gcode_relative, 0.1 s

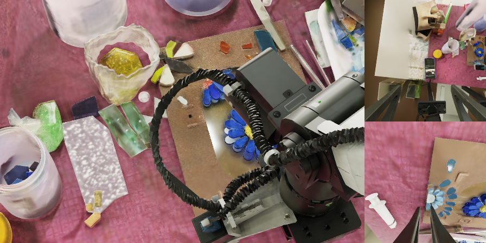R 297 -142 20, -2 -2 -100, 100 0 -2, 19. L 280 272 307, 47 0 -88, 0 -100 0, 94. Camera 150 46 772, 36 -14 -92, -35 -94 0

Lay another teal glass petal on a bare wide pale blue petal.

T1 G91 G1 X4.2 Y9.6 Z6.1 A0.1 B-0.2 C-0.7 S18.9
